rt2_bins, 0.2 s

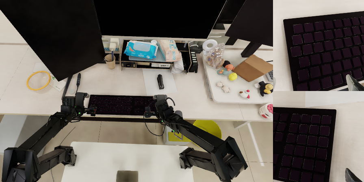R 281 -151 132, 61 23 -76, 14 -97 -18, 88. L 285 246 132, 58 -27 -77, -18 -96 20, 89. Camera -89 -45 980, 50 1 -86, 2 -100 0

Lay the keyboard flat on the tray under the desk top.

0 136 131 119 129 126 128 0 136 126 119 128 125 129 0
